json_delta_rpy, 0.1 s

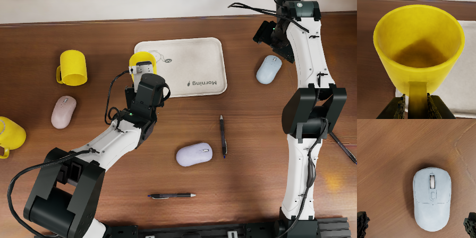R 550 -284 107, 25 -10 -96, -57 -82 -7, 87. L 432 123 121, 81 8 -59, 7 -100 -4, 16. Camera 24 31 907, 35 -1 -94, -3 -100 -1

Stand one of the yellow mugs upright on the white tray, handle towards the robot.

{"right": {"position": {"x": -0.5, "y": -0.5, "z": -4.3}, "rotation": {"roll": 0.1, "pitch": 0.3, "yaw": 0.0}}, "left": {"position": {"x": 0.0, "y": -0.5, "z": -3.7}, "rotation": {"roll": -0.1, "pitch": 0.1, "yaw": 0.1}, "grip": 0.00}}
